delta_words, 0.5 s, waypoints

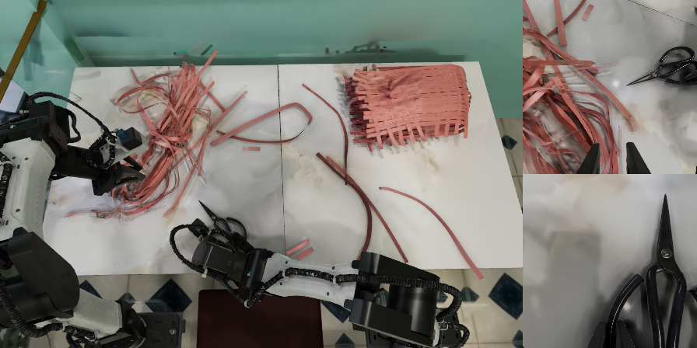R -99 868 152, -39 83 41, 66 -7 75, 9. L -264 726 288, 62 77 15, 35 -11 -93, 20. Camera 888, 0 93 36, 100 0 0

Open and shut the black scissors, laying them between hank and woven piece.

R right 8 up 44 away 11 tipaway 3 ccw 9 tipleft 5 close 9 L right 32 down 5 away 5 tipaway 1 cw 8 tipright 1 open 10
